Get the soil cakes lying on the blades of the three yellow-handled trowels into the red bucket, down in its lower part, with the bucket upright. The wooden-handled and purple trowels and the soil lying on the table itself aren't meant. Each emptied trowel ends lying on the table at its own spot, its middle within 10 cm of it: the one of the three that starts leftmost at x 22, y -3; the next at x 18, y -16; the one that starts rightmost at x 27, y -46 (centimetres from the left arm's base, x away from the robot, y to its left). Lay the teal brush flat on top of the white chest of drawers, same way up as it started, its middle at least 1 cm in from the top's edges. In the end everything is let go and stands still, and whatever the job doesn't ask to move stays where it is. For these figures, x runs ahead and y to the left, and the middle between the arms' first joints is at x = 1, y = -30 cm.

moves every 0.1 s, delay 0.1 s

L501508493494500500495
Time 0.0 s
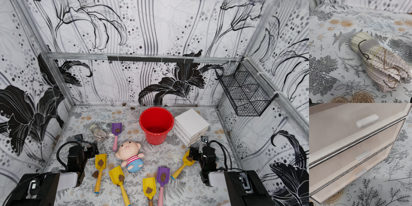C546 R573707360509548587600497492093 L409701359484542589598493520092

L502515486489499500495
L506516476484499499493
L508512470481499499495
L511506465480499499493
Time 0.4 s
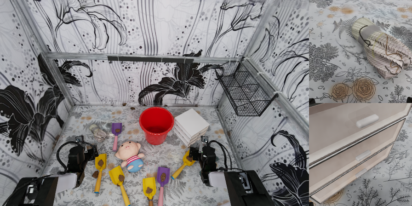C546 R573707360509548587600497492093 L411704352485553583598495520083

L511505462478499500495
L511502460478499500493
L511500458478499500495
L510498455477498500493
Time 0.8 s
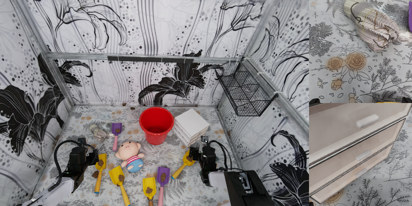C546 R573707360509548587600497492093 L416702344488565575598496519075

L510497452477498500495
L509495450476498501492
L509494446476498501495
L509491443475498501493
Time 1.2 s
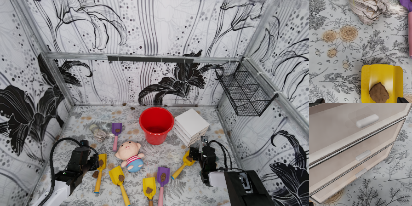C546 R573707360509548587600497492093 L423698331492580560599498516065

L508489441475498501495
L508486440476499501492
L507484440476499501495
L507484446480500501493
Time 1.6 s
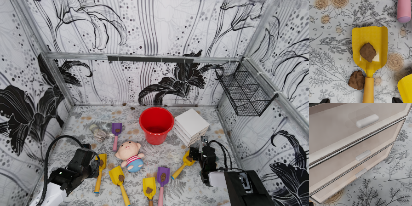C546 R573707360509548587600497492093 L428693319494589546599500513057

L508484453483500500495
L507487467488500500500
L506488479493501499500
L502492488496500500500
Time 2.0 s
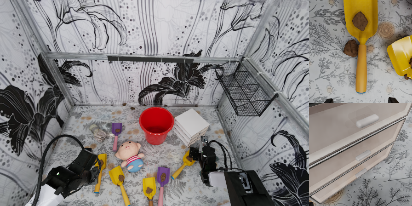C546 R573707360509548587600497492093 L432688310496593536599500510052

L500495492
L499496494
L499496495
L500496496
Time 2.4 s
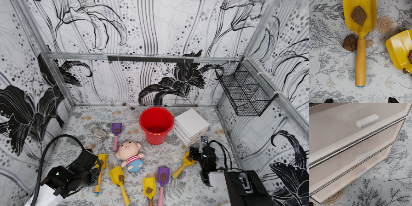C546 R573707360509548587600497492093 L433688308496594534599501510052

L500496497
L499496498
L499498498
hold
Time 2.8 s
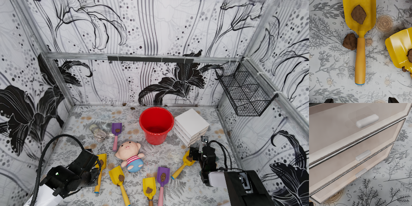C546 R573707360509548587600497492093 L433687308496594533599501510052

hold
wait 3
L503504506503501499500
L505509512505502497500
L507525517506502497500
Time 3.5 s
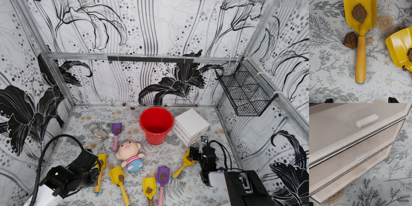C546 R573707360509548587600497492093 L433687309497594535599499511052

L507540519506503497500
L505554517505503498500
L504558518505503498500
L502554514504502498500
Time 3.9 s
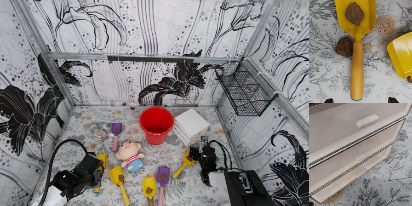C546 R573707360509548587600497492093 L433702310498593536600499509052

L502547512503502499500
L502535509503502499500
L501529506502502499500
L499523502500502500500
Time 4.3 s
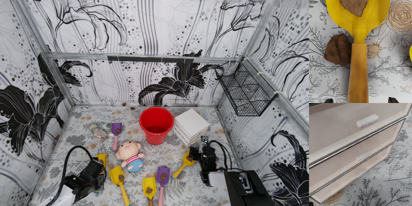C546 R573707360509548587600497492093 L433716311497594535600500509052

L498521498498501501500
L497515498
L497510497
L498507498
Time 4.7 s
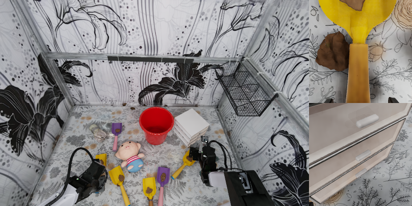C546 R573707360509548587600497492093 L433719311497594534600500509052

L498507497
L497507497
L497507496
L497506497
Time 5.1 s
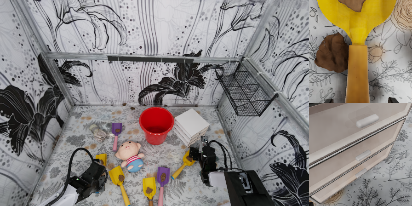C546 R573707360509548587600497492093 L432720310497594533600500509052

L498503498
hold
hold
hold
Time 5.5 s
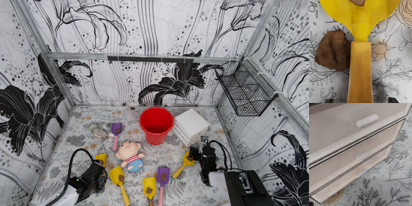C546 R573707360509548587600497492093 L432721310497594533600500508052

L500501500500500500460
L500500500500500500460
L500500500500500500467
L500500500500500500477
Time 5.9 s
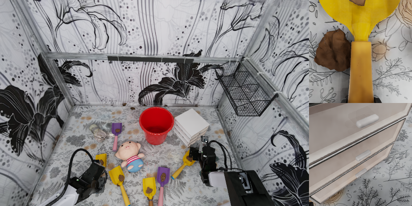C546 R573707360509548587600497492093 L432721310497594533600500508024

L500500500500500500477
L500500500500500500477
L498496495498500501490
L496493491495500502490
L499478492494499502490
L503464495494497502490
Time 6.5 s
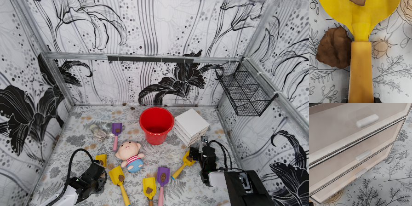C546 R573707360509548587600497492093 L432718309495596529600502508024

L517448508496497500490
L528439515498496499490
L538442519497496500490
L541448518496495501490
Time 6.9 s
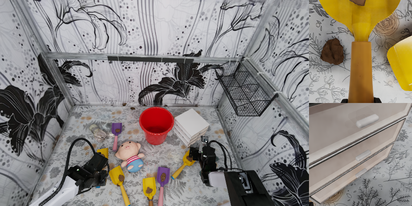C546 R573707360509548587600497492093 L440702315498596529600500508024

L541454517495495502490
L540455516495494503490
L540456516496494503490
L540457516496494503490
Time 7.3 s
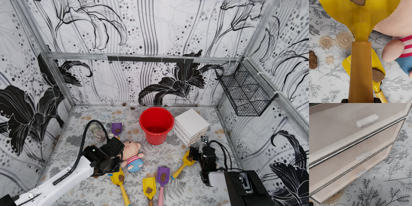C546 R573707360509548587600497492093 L457688324498597525600500508024

L538459515497495503490
L537461514497495502490
L537463513498495501490
L538465512498496500490
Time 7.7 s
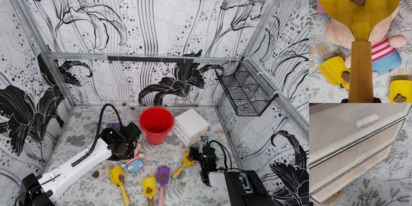C546 R573707360509548587600497492093 L472675333499597524599498510024

L540469512498495498490
L541472511498495496490
L538479509498495493490
L536484508498495492490
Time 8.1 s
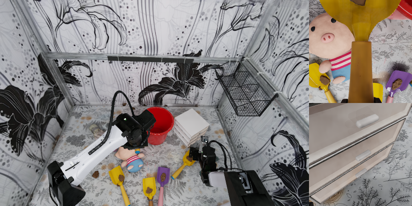C546 R573707360509548587600497492093 L487666341505596526599491512024

L527490505498495493490
L522493505499496494490
L512497499499497497490
L506498496
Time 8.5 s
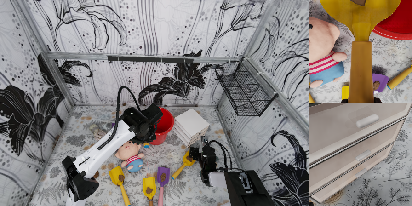C546 R573707360509548587600497492093 L494663344511596526598484516024

L503498495
L503498496
L503498496
L503498496
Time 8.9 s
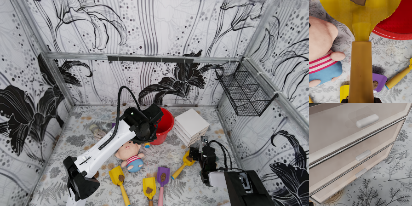C546 R573707360509548587600497492093 L495664344511596526597484516024

L503497497
L502498499
hold
hold
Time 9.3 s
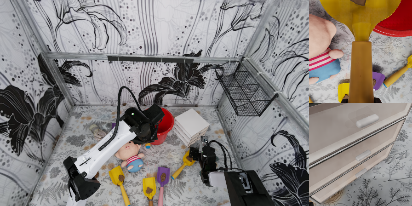C546 R573707360509548587600497492093 L495662343512596526597483517024

L499502501
hold
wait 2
L510501505499499496490
L519502509499497492490
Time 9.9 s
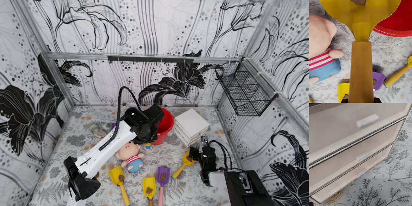C546 R573707360509548587600497492093 L496663344512596526597483517024

L536504517497491484490
L549506523496486478490
L552506525493480473490
L549505525490476470490
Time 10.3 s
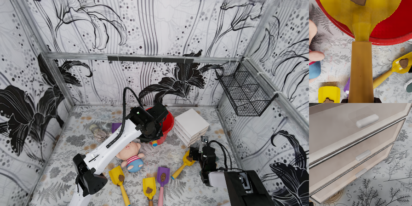C546 R573707360509548587600497492093 L507666349523594525591470528024

L540500523486474469490
L536494526485474468490
L533489529483476467490
L532487529482478466490
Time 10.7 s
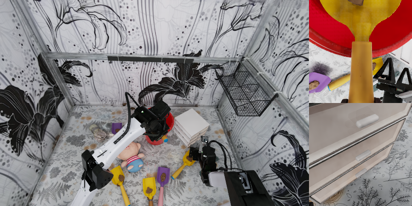C546 R573707360509548587600497492093 L517669356541589521570455555024

L531486529480482465490
L530485528479485464490
L526488529477489465490
L523491528475492465490
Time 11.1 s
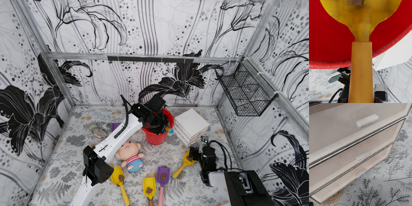C546 R573707360509548587600497492093 L523667365562576517542449575024

L517495527476495469490
L513496524477497472490
L507498519484499479490
L503498514489500485490
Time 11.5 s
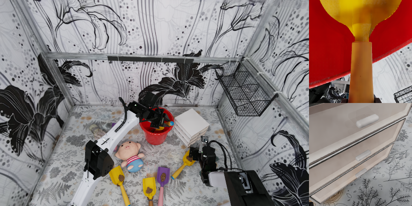C546 R573707360509548587600497492093 L525671374578563508523460589024

L503493507495501490490
L503492503498502492490
L503493501499502494490
L503494501499502494490
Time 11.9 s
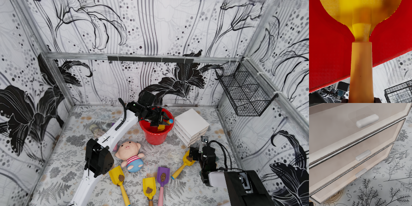C546 R573707360509548587600497492093 L525671376581559507520462590024

L502495500499502495490
L501495500499503495490
L500494500500502496490
L500494501501501497490
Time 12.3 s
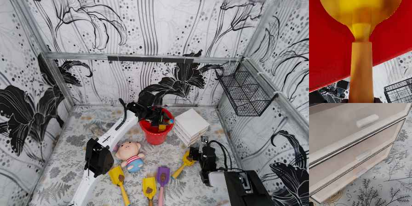C546 R573707360509548587600497492093 L525670375582556505520463591024

L500496501
L500496500
L500494499
L499495499
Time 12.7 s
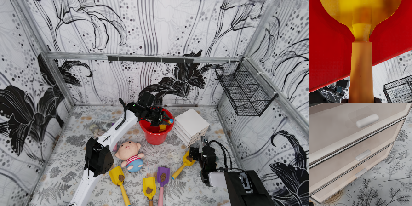C546 R573707360509548587600497492093 L526671376583555504520462590024

L499496499
L499495499
L499493499
L499493499
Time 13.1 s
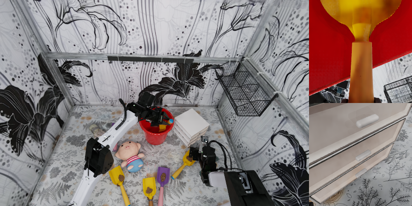C546 R573707360509548587600497492093 L526671376583555504520463591024

L499493499
L497491497505500504490
L494490495509500507490
L489481488516501512490
L487471480523502516490
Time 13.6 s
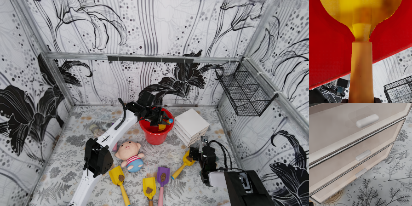C546 R573707360509548587600497492093 L524669376581558508521459589024

L479461471528503520490
L475459464530504523490
L465469462527504525490
L457480464524503526490
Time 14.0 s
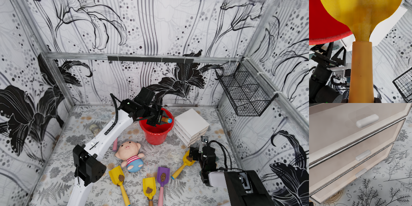C546 R573707360509548587600497492093 L517649362571567523534439572024

L450501466517501527490
L447513469514500527490
L445526470509499527490
L444532471507499527490
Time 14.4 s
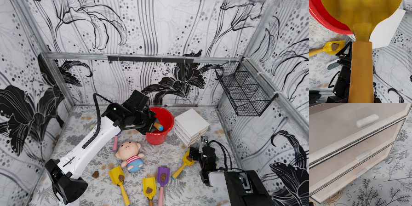C546 R573707360509548587600497492093 L502648351557576531545440566024

L443539471505499526490
L442543471503499526490
L441546472501498525490
L441546474501498525490
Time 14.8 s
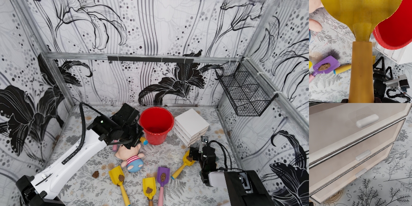C546 R573707360509548587600497492093 L485658338539586532555450567024

L440548474500498525490
L439549474499498524490
L438548474499498524490
L437547475499498524490
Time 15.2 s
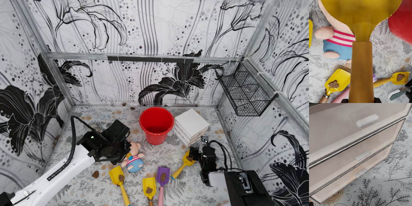C546 R573707360509548587600497492093 L468673326522593529562464570024

L436546477500498524490
L436546478501498524490
L438548480501498524490
L439548482502499524490
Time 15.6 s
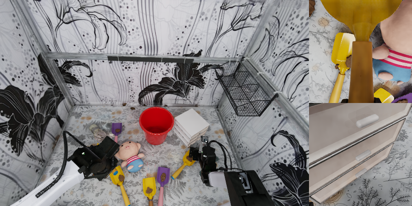C546 R573707360509548587600497492093 L450687315505596527565476572024

L443551486502499524490
L446553488502500523490
L455553492502501521490
L462551494502501518490
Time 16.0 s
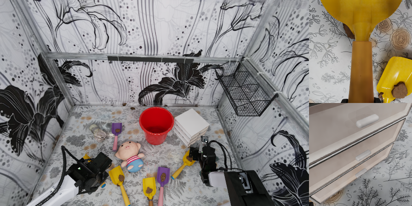C546 R573707360509548587600497492093 L434707307487596525567490574024

L473542497502502514490
L479534499501501512490
L483525499499501511490
L483520496497501511490
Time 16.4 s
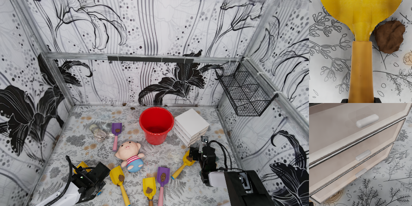C546 R573707360509548587600497492093 L430717305483595525567492574024

L484512495497501511490
L485507496498501510490
L485504497498501510490
L485504496497501510490
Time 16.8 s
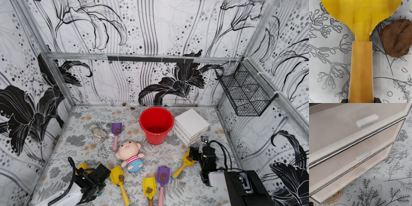C546 R573707360509548587600497492093 L430719305483595525567492574024

L484504495497501511490
L484504495497501511490
L486503495497501509490
L490501496498501507490
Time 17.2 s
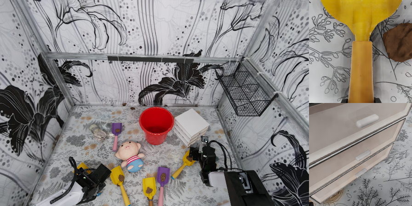C546 R573707360509548587600497492093 L428720304478594524568497573024

L494500497498501504490
L496500497498501503490
L499500498
hold
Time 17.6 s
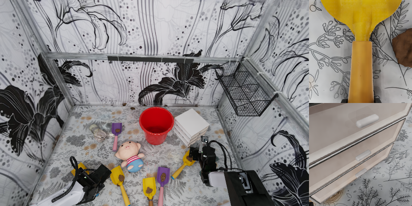C546 R573707360509548587600497492093 L426720304475594523568501573024

hold
hold
hold
hold
L501499501
hold
hold
L502499501
L502499501
L502499501
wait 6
R496502494498501500500 L500500500500499499518
R492504487496502500500 L500500500500499499518
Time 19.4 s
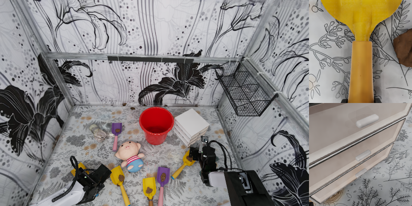C546 R573707360509549587600496491093 L426720304474594523568501573025

R477503476495501500493 L501500500500500499516
R466501468495501501493
R456500463496499501492 L496495494497500501500
R455502461495499500495 L492488488494500503500
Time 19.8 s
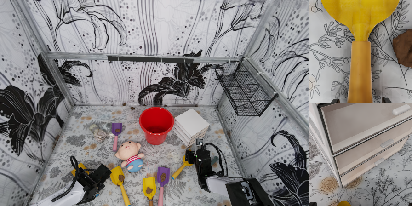C546 R560705353504550586600496498085 L426720304475594523568501573040

R455505459495498500493 L490472486494501504500
R457506459495498499500 L488460484494501504500
R459506458496498499494 L486456486496502502500
R460506458496498499500 L484459487497503502500
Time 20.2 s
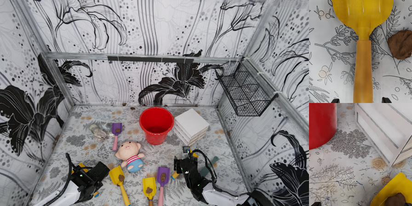C546 R540705339493553585599496511077 L426708303475594524569500572040

R460502460498498500494 L481468491496503502500
R457496462499498501500 L482474497496504502500
R455494462500497501494 L484481502497501501500
R455495459500496500500 L488485504499500500500
